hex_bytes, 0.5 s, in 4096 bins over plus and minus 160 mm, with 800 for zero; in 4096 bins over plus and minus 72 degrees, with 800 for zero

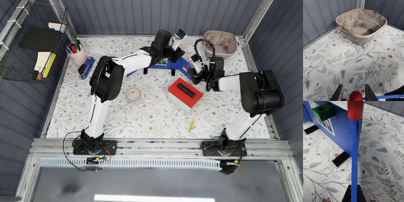R 199 771 598, -54 51 66, 78 0 63, 4. L 146 687 665, 72 48 51, 58 -1 -81, 28. Camera 840, -1 88 47, 100 1 0

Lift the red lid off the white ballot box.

7FC80D8017FF8047FEB648058027FB8027FC807B19
